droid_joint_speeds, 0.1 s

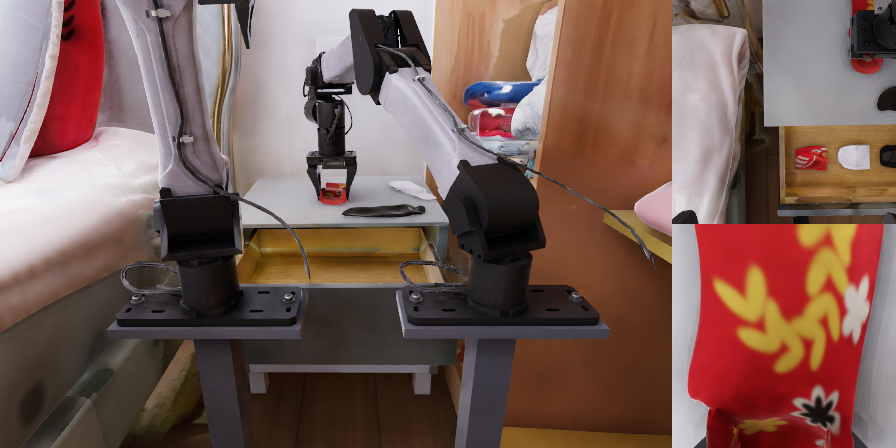R joints 24 148 134 -76 0 25, 455 39 337, -1 0 -100, -3 -100 0, 55. L joints 12 76 99 -85 7 12, 270 201 638, 47 -1 -88, -3 -100 0, 91. Camera -409 -1 594, 93 4 -35, 3 -100 -3

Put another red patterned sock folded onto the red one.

[0.00, 0.05, 0.48, -0.45, 0.00, 0.00, 0.44, 0.00, 0.00, 0.00, 0.00, 0.00, 0.00, 0.00]
